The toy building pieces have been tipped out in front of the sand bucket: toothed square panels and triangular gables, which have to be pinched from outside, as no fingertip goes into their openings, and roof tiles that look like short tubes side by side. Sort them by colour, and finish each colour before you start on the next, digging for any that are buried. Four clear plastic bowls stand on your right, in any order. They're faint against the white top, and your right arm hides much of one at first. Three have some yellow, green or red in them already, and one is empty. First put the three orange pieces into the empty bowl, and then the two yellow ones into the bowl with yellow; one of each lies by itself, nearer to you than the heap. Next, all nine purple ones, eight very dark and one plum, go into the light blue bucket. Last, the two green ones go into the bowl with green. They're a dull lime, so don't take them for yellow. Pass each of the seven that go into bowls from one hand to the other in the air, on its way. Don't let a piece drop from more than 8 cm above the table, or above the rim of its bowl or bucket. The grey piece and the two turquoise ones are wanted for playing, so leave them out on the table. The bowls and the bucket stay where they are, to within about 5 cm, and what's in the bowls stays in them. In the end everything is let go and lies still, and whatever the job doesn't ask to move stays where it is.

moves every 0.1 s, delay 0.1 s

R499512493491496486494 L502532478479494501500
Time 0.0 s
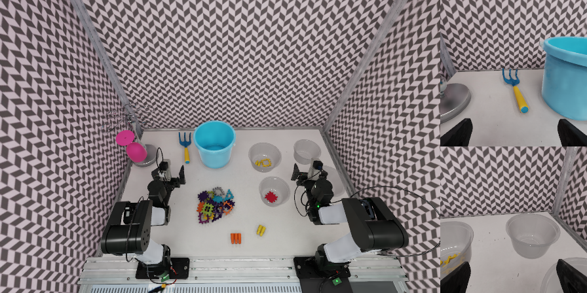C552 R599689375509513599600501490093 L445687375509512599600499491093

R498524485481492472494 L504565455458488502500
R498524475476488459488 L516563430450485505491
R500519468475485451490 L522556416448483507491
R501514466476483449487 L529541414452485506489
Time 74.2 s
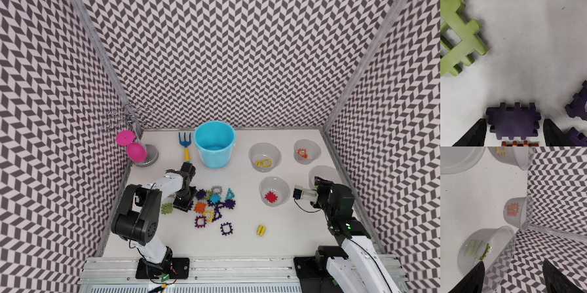C552 R600684349508548587503412548063 L461722341501600500534499594055

L500502499499500500485
L500502499499500500485
L500502499499500500485
L500502499
L500502499
L500502499
L500502499
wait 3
L500502499
L498493492496500501490
L496484485493501502490
L496470487494507501490
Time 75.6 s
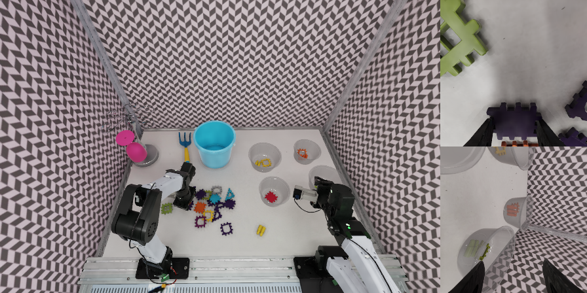C552 R600684349508548587503412548063 L461722340501600499533501594048

L497456494496514500490
L481457519501531497490
L464465537504546495490
L446484548504548496490
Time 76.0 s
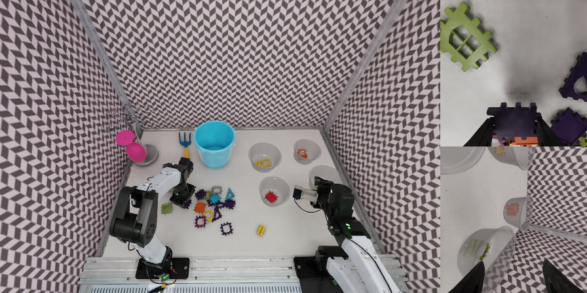C552 R600684349508548587503412548063 L457713342501600496545503589048

L443498550502546497490
L460513539502532499490
L477520528504519499490
L493519511503510500490
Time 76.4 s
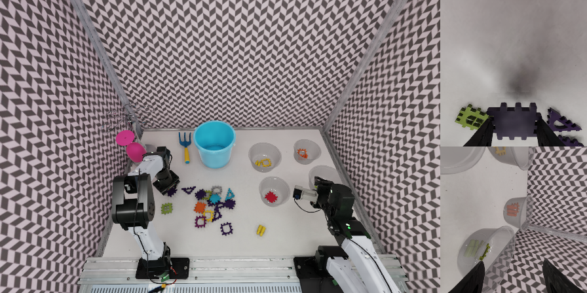C552 R600684349508548587503412548063 L439715355503600496569501572048

L500516504501506500490
L502509501500504500490
L502503502501503500490
L502499504502503500490
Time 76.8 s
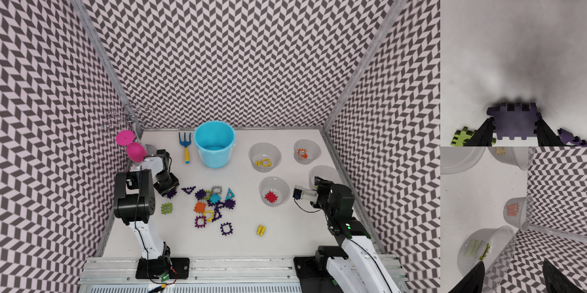C552 R600684349508548587503412548063 L438721356503600494572502569048

L502497504502503500490
L502496503502503500517
L502496503502503500517
L503483498500505500514
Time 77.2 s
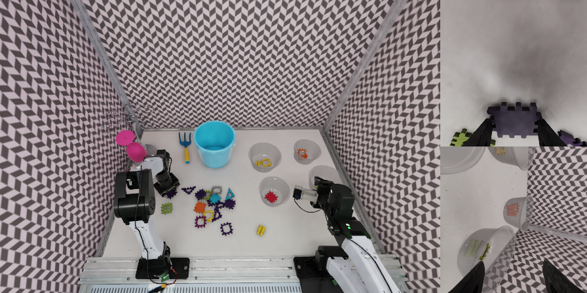C552 R600684349508548587503412548063 L438721356503600495573501569056

L503471492497506499500
L520460484499520498500
L536451479503534497500
L555454470506546497505
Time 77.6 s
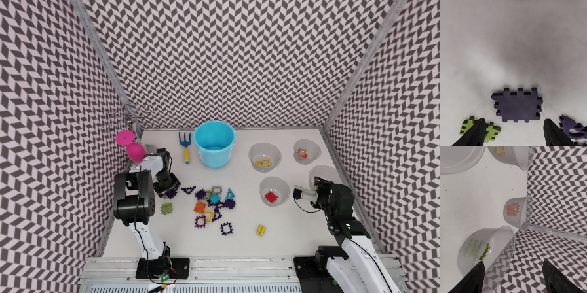C552 R600684349508548587503412548063 L441716353503600492579502561063

L564465460505552497505
L565476453502552497500
L564480452501551498500
L554481462502542498500
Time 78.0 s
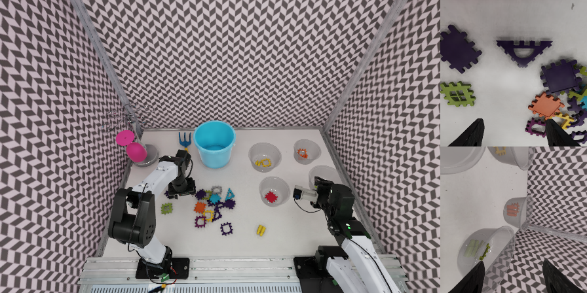C552 R600684349508548587503412548063 L462706342504600497599497511067

L545482470503533498500
L524488482502518498500
L509492491501508499500
L500494497
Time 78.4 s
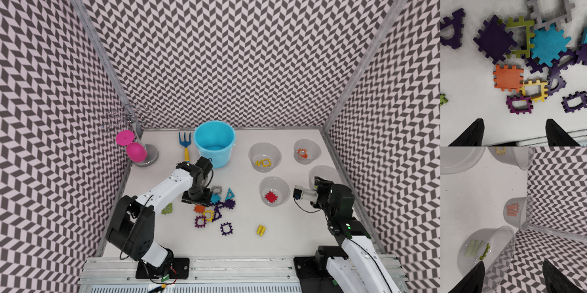C552 R600684349508548587503412548063 L477702333505600497597495476067

L499494498
L499494499
L499494499
L499494500
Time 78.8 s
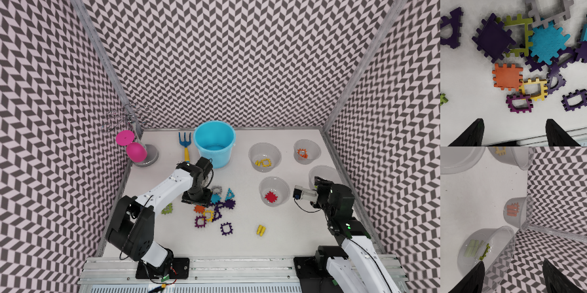C552 R600684349508548587503412548063 L477702333505600496597495476067

L500496500
L500498500
hold
hold
